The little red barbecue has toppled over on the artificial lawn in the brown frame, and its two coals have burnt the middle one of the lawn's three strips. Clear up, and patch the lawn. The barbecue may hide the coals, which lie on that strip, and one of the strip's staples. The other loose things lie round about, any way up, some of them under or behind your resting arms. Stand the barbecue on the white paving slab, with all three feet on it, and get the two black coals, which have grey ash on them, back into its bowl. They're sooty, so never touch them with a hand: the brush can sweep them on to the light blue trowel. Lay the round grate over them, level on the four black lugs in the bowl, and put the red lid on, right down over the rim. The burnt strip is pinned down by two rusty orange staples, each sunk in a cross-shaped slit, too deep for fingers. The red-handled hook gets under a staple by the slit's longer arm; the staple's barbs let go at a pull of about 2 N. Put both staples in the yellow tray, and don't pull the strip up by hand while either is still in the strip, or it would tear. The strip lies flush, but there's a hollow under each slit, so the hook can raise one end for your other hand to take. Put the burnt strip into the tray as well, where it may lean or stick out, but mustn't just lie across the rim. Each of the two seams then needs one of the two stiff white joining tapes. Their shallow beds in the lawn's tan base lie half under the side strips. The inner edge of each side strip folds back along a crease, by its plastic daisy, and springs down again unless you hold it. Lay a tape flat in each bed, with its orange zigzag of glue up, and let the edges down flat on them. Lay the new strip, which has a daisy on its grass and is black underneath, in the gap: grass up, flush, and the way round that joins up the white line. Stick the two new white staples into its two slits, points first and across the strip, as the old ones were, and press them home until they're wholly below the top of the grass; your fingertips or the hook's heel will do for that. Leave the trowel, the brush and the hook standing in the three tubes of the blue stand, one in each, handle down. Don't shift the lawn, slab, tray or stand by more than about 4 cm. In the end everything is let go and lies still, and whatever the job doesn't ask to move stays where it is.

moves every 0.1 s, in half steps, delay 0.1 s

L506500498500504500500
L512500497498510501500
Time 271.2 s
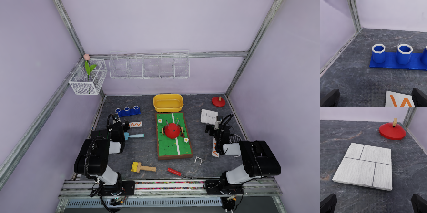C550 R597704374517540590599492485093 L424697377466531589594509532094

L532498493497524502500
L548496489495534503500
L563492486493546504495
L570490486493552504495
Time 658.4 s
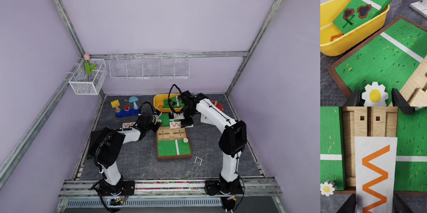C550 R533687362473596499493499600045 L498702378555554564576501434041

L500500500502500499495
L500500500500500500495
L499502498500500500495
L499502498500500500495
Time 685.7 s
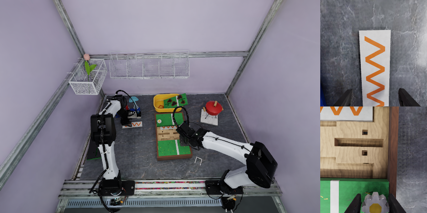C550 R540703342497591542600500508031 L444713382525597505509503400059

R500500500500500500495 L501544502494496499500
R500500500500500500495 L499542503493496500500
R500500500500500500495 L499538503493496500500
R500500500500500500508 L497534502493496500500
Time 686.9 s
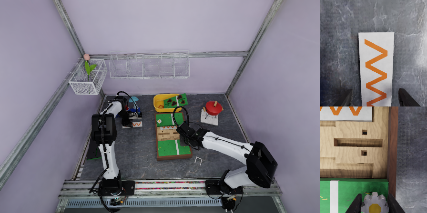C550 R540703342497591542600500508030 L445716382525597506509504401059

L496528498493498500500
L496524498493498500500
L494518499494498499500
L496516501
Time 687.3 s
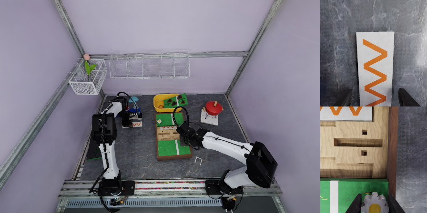C550 R540703342497591542600500508030 L445717382525597505510503400059

L496516501
L496516501
L496516501
L496516501
L496512501
L497506502
L495504503
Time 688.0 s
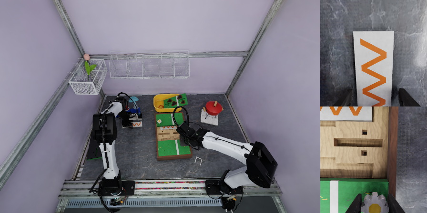C550 R540703342497591542600500508030 L445719381525597504510501400059

L495504503
L495504503
L497504502
L497504502
L497504502
L495504503
L495504503
L497504502
L497504502497498499494
L497504502497498499494
L495504503497498499488
L495504503497498499488
L495504503497498499488
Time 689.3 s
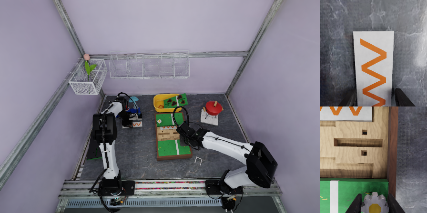C550 R540703342497591542600500508030 L445719381525597504510501400047

L495504503497498499488
L495504503500498500494
L497504502500498500494
L498504501500498500494
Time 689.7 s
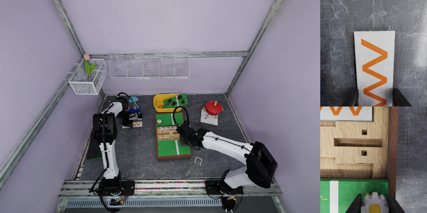C550 R540703342497591542600500508030 L445719382525597503510501400044

L498504501500498500504
L498504501
L500504500
L498504501
L498504501
L498504501
L500504500
L498504501
L498504501
L498504501
L500504500
hold
R502494499507504500500 L500490493496500501500
R503488501516506502500 L499478484492500498500
R504480499523508501500 L500456476487500499500
R507474500530512501500 L501436470486500500500
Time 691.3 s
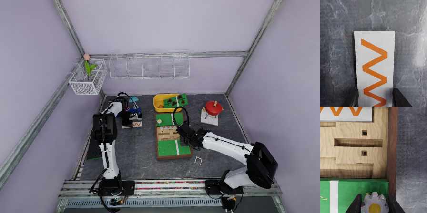C550 R540703342497590544600500507030 L445718381525597502510499401044

R508472494531512503500 L502422482493496500500
R509470489531512503500 L500414490497492499500
R509470484529512504500 L518410490503490501500
R509470482528512505500 L538404489506490501500
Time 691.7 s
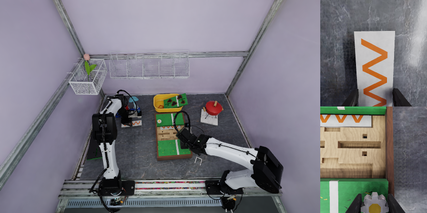C550 R540701340497583555600500506030 L445711380525597498513495401044

R509474482527510504500 L562406477506494501500
R509476482524508503500 L579408473507496500500
R510478486519508504500 L569418473507498500500
R509480484519508504500 L565426471506496501500
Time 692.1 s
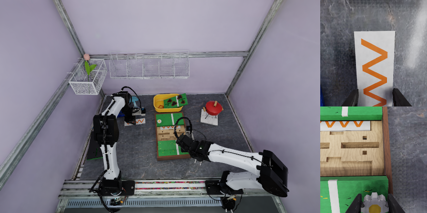C550 R540699337497576564600500504030 L454703378525597499514496401044

R509482482519506504500 L565432468506496501500
R509482482519506504500 L557440471506496501500
R509484482519506504500 L568438468507496500500
R509486482519506504500 L569440466507496500500
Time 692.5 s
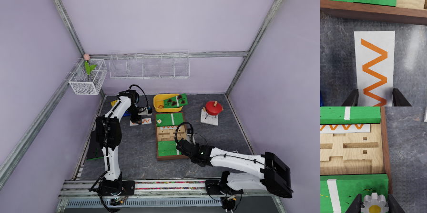C550 R540698335497571570600502503030 L465697375524597500515496401044

R508486483517506503500 L561444468506496501500
R509488482517506503500 L564446466
R508490480517504503500 L567448467506496498500
R508490480517504503500 L562446475509496499500
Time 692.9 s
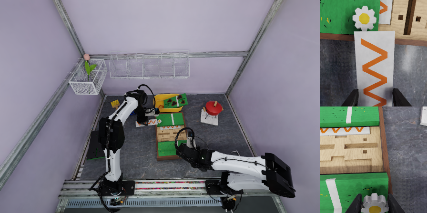C550 R541698333497565576600502502031 L477694370524597499514495401044

R508492480518504505500 L568442476511498498500
R508494480518504505500 L571442476512498497500
R507494481515504504500 L565444478512498497500
R507496481515502504500 L568450476511498498500
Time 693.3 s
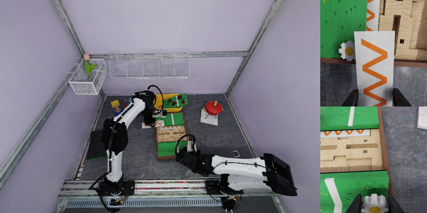C550 R541698330497559581600504502031 L488692365523597498513495401044

R505500479515502504500 L574450477512498497500
R507500481515502504500 L566454480511498495500
R505504479514502503500 L571464476509500496500
R504506478514502503500 L573472479509500496500
